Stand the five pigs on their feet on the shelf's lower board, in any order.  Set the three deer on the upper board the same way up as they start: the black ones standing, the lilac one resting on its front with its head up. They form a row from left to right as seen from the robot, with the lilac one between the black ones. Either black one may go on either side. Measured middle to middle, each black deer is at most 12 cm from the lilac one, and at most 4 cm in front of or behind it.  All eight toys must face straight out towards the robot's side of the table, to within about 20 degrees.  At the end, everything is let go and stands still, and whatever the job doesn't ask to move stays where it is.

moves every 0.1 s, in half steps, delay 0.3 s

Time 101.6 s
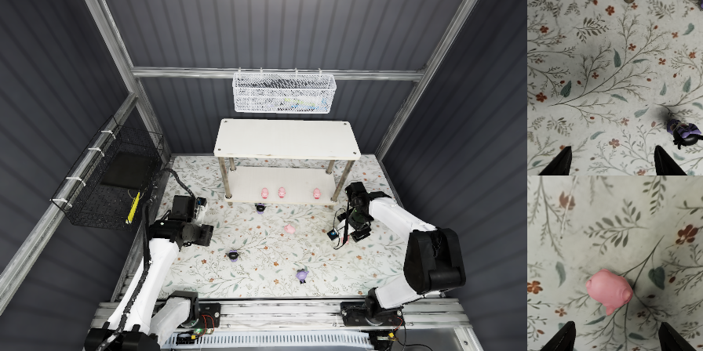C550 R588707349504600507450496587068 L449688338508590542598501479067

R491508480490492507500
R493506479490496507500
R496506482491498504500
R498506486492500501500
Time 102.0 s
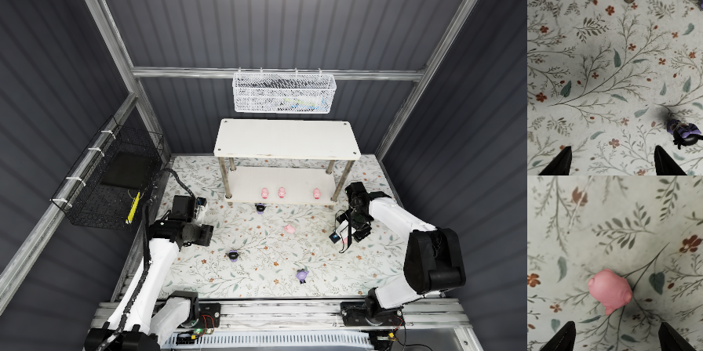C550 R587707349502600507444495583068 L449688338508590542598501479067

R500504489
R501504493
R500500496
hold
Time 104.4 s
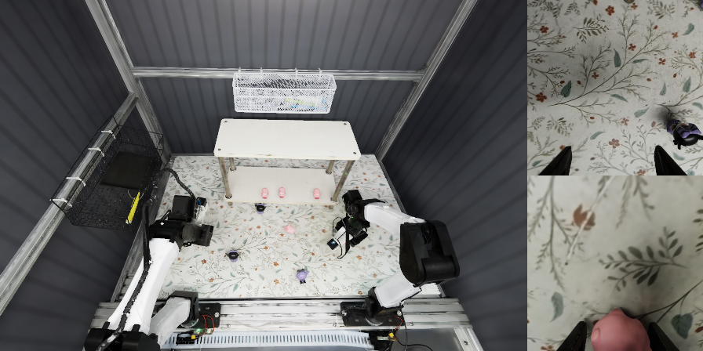C550 R587718346500600502444498583046 L449688338508590542598501479067

R500500500500500500489
R500500500500500500489
R500500500500500500494
R500500500500500500494
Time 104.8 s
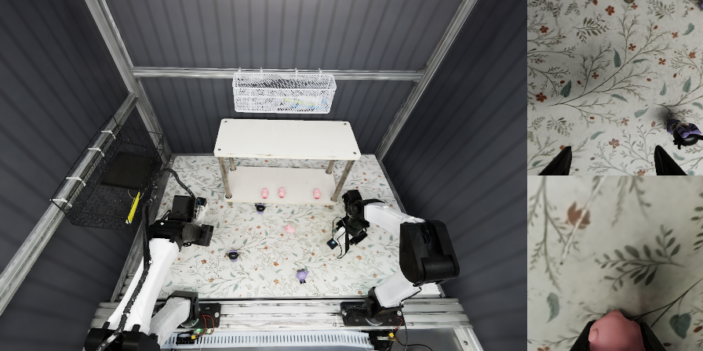C550 R587718346500600503444498583036 L449688338508590542598501479067

R499490498500500500494
R499478498500500500504
R502472499
R500468500
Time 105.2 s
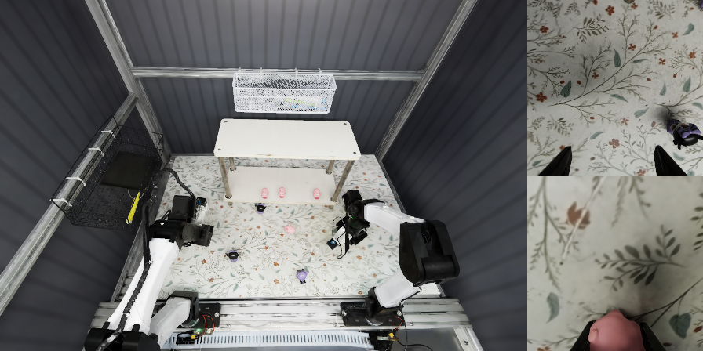C550 R587718346500600503444498583036 L449688338508590542598501479067

R500468504502530499500
R501472506503560501500
R500476504503600501500
R500478504504628500500
R499480507504646500500
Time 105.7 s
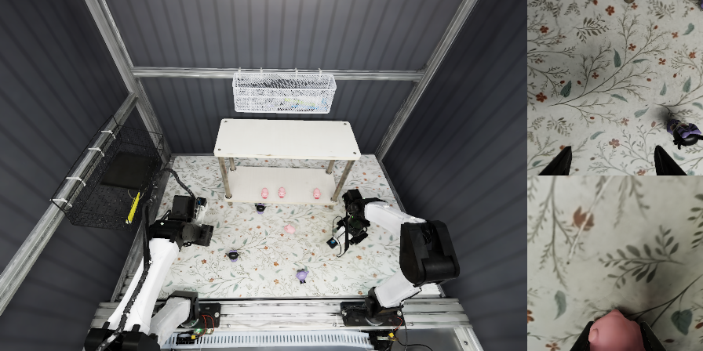C550 R587716346501600501453500588036 L449688338508590542598501479067

R500480509504656500500
R499480507504662500500
R499480507504664500500
R500480509504650500500
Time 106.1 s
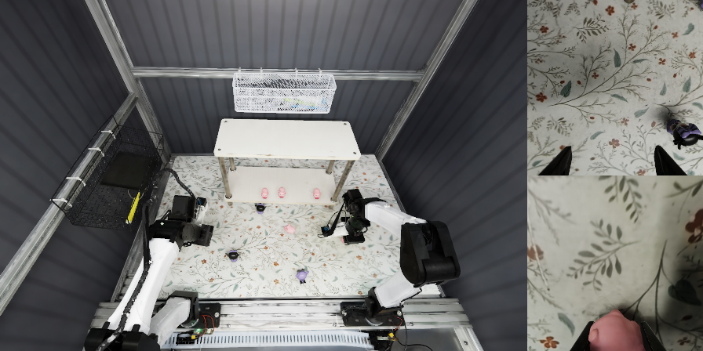C550 R587716346502600500515500599036 L449688338508590542598501479067

R500482509504634500500
R500488509504592500500
R499494512506556499500
R499500512506528499500
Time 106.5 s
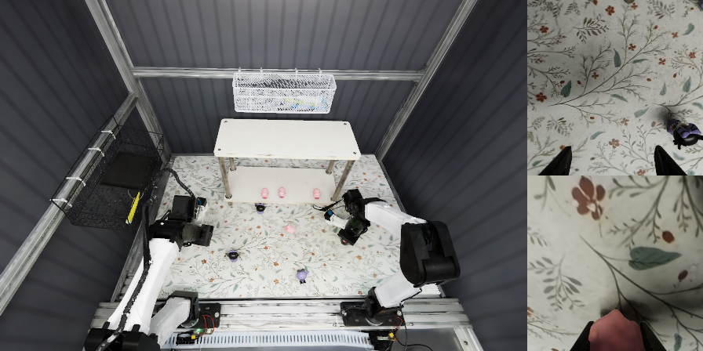C550 R588716346503600498578499563036 L449688338508590542598501479067

R499502512506514499500
R500506511504506500500
R500510511
R500510509
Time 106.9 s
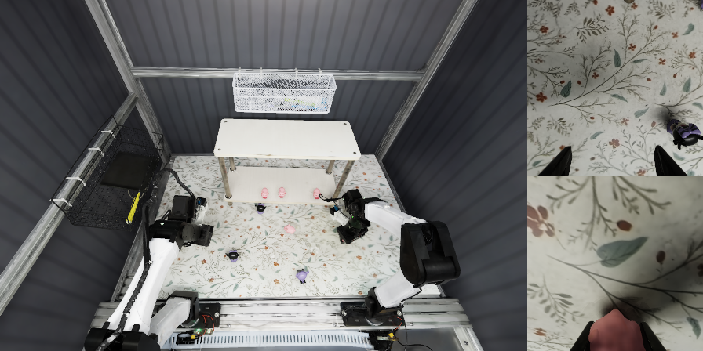C550 R589716346503600497590499545036 L449688338508590542598501479067

R501506508
R500500509
R500500509
R500500509
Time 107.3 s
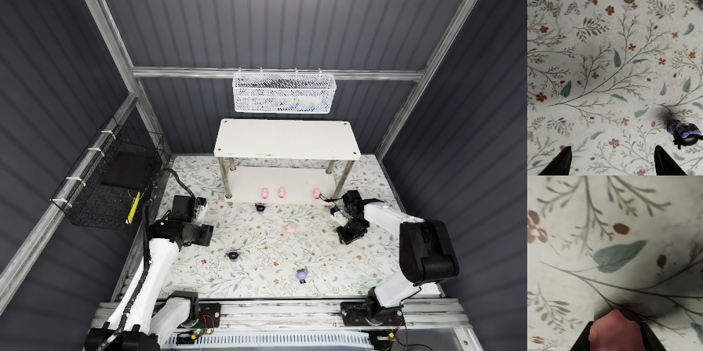C550 R589718347503600497590499543036 L449688338508590542598501479067

R501500508
R501500508
R501500506
R501500506
R500500504
R500500504
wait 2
